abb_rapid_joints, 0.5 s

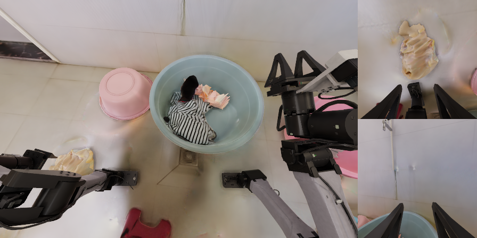R joints 7 50 55 15 0 -1, 317 -277 492, 93 13 33, 14 -99 -1, 57. L joints 76 79 72 -78 1 -1, 57 556 172, 2 8 -100, 98 -22 0, 64. Camera 56 -3 728, 37 2 -93, 2 -100 -1
T_ROB_R: MoveAbsJ [7.3,49.6,55.1,14.8,-0.2,-0.5], vmax, fine, tool0;
T_ROB_R: g_MoveTo 56.7;
T_ROB_L: MoveAbsJ [76.1,79.1,72.3,-77.9,1.0,-1.3], vmax, fine, tool0;
T_ROB_L: g_MoveTo 64.4;

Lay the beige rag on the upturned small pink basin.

T_ROB_R: g_MoveTo 57.3;
T_ROB_L: MoveAbsJ [76.5,83.9,62.2,-64.2,0.9,-26.1], vmax, fine, tool0;
T_ROB_L: g_MoveTo 64.9;
